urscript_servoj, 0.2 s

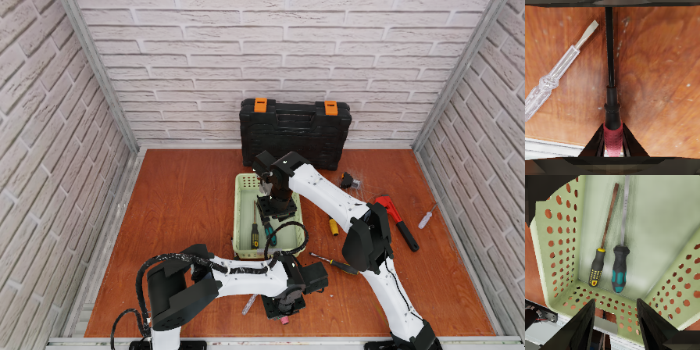R joints 37 137 134 -82 -9 23, 343 32 99, -5 17 -98, 32 -93 -18, 52. L joints -70 105 65 -50 -1 -87, 108 8 13, -1 0 -100, 29 -96 0, 22. Camera -129 64 891, 64 0 -77, -1 -100 0
servoj([0.6476, 2.3918, 2.3409, -1.4391, -0.1488, 0.4052]) # right
rq_move(109) # right
servoj([-1.2272, 1.8290, 1.1381, -0.8691, -0.0105, -1.5165]) # left
rq_move(194) # left

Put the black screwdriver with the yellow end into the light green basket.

servoj([0.6173, 2.3043, 2.3553, -1.5676, -0.1151, 0.2479]) # right
servoj([-1.2258, 1.8168, 1.1676, -0.9269, -0.0080, -1.5152]) # left
rq_move(255) # left
